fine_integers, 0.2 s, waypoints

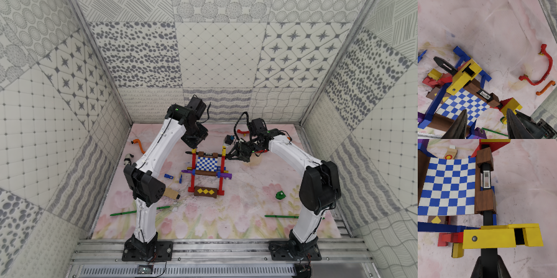R 366 -52 165, 8 70 -71, 99 -11 0, 16. L 384 95 251, 28 -21 -94, 62 -70 35, 46. Camera -118 57 881, 64 -1 -77, 0 -100 0
36573,-5247,16478,-18751,-16828,-7709,1581,38417,9537,25107,26317,10210,2644,4555

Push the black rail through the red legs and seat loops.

36574,-5245,16480,-18766,-16829,-7708,0,38183,9791,24018,24826,13407,1090,4662
